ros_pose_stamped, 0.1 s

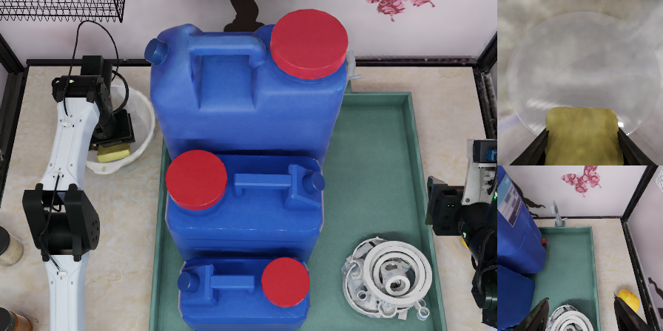R 298 -316 339, 81 0 -59, 0 -100 1, 65. L 523 301 38, 8 3 -100, 22 -98 -1, 63. Camera -2 -2 1076, 41 0 -91, 0 -100 0
right_pose: {position: {x: 0.2981, y: -0.3163, z: 0.3394}, orientation: {x: 0.892, y: 0.002, z: 0.453, w: 0.003}}
right_gripper: {position: 0.0654}
left_pose: {position: {x: 0.5228, y: 0.3015, z: 0.0384}, orientation: {x: -0.993, y: -0.111, z: -0.039, w: 0.008}}
left_gripper: {position: 0.0632}

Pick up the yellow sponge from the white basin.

right_pose: {position: {x: 0.2979, y: -0.3163, z: 0.3392}, orientation: {x: 0.892, y: 0.001, z: 0.452, w: 0.002}}
right_gripper: {position: 0.0659}
left_pose: {position: {x: 0.5257, y: 0.3025, z: 0.0718}, orientation: {x: -0.991, y: -0.111, z: -0.074, w: 0.012}}
left_gripper: {position: 0.0597}
